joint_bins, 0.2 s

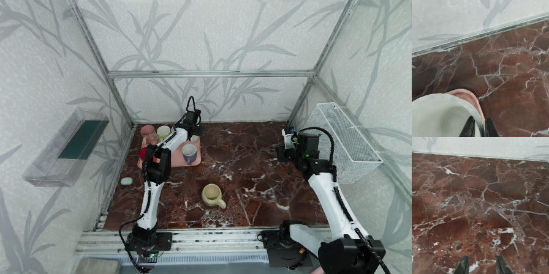R joints -3 62 59 -35 -7 -6, 332 -304 243, 77 7 -64, 10 -100 0, 23. L joints -20 134 113 -24 -3 -2, 589 93 111, 68 -22 -70, -30 -95 1, 10. Camera -128 51 889, 64 -1 -77, -2 -100 0

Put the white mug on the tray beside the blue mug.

128 128 128 128 128 128 63 128 127 129 127 128 129 63
